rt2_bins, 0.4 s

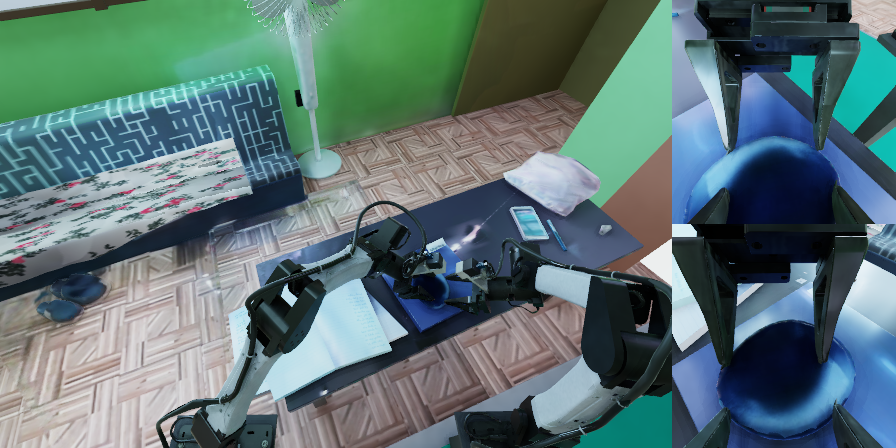R 318 -227 60, 25 83 -50, 96 -28 2, 64. L 327 -176 67, -23 -83 -51, -96 28 -1, 64. Camera -40 50 802, 62 2 -79, -1 -100 -3

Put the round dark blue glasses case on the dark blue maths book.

0 128 128 128 128 128 128 79 128 127 128 129 128 129 79
